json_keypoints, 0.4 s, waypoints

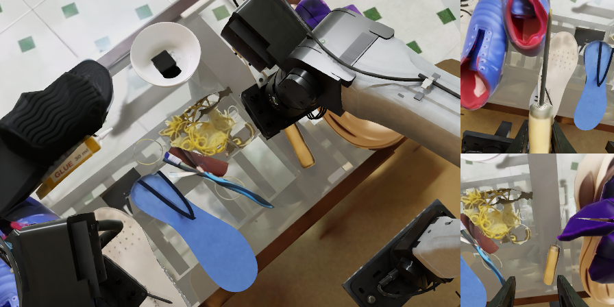R 298 -195 121, 21 -2 -98, -11 -99 0, 45. L 239 135 168, 24 5 -97, 20 -98 -1, 22. Camera 153 4 746, 21 -17 -96, -64 -77 0
{"right": {"points": [272.9, -192.5, 238.1, 302.2, -163.1, 120.9, 294.8, -227.8, 120.9]}, "left": {"points": [210.8, 128.9, 284.3, 243.4, 114.9, 167.7, 235.1, 156.0, 168.0]}}

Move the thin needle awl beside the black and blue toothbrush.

{"right": {"points": [193.4, -204.1, 190.8, 230.9, -181.2, 74.4, 213.1, -244.7, 74.8]}, "left": {"points": [210.9, 128.7, 284.3, 242.4, 119.8, 167.8, 236.2, 150.6, 168.0]}}
